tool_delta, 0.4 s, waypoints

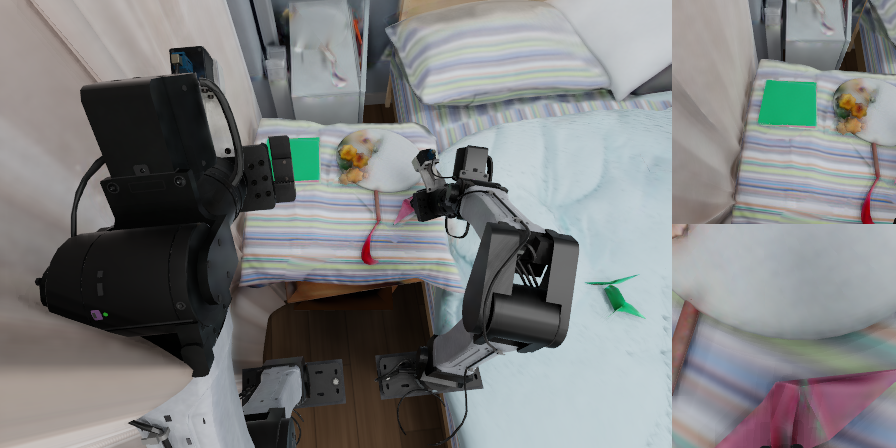R 181 738 362, -34 85 40, 92 20 35, 10. L -124 341 229, -7 65 76, 100 0 9, 95. Camera 1008, -1 92 39, 100 2 0

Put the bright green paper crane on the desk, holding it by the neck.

R499499498500500500518 L500500500500500500500
